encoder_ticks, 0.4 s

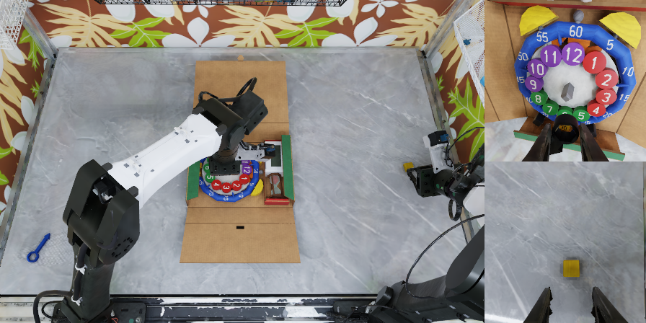R joints -35 92 45 -13 -26 -37, 332 -447 48, 61 10 -79, 17 -99 0, 42. L joints -41 122 103 -66 -9 46, 343 38 86, 17 6 -98, -98 -4 -17, 24. Camera -4 -2 854, 41 -1 -91, -1 -100 0
1649,3095,2560,1905,1750,1623,42,1581,3435,3224,1297,1942,2573,24

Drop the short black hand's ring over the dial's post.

1649,3095,2560,1905,1750,1623,42,1566,3459,3238,1310,1927,2605,0
